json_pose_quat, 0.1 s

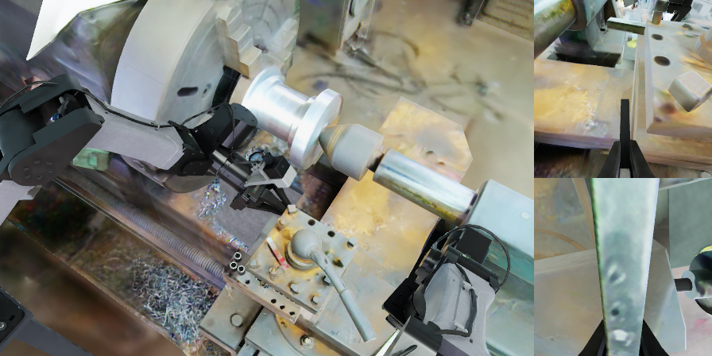R 366 -319 108, -2 0 -100, -20 -98 1, 26. L 433 -37 123, 7 -90 -43, -99 -10 7, 9. Camera 81 -231 925, 42 28 -86, 56 -83 0
{"right": {"position": [0.366, -0.319, 0.108], "rotation": [0.003, 0.995, -0.099, -0.011], "gripper": 0.026}, "left": {"position": [0.433, -0.037, 0.123], "rotation": [0.378, 0.641, -0.552, 0.376], "gripper": 0.009}}

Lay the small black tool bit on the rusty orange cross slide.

{"right": {"position": [0.377, -0.324, 0.139], "rotation": [0.000, 0.975, -0.222, -0.009], "gripper": 0.000}, "left": {"position": [0.468, -0.055, 0.129], "rotation": [0.348, 0.666, -0.473, 0.460], "gripper": 0.000}}
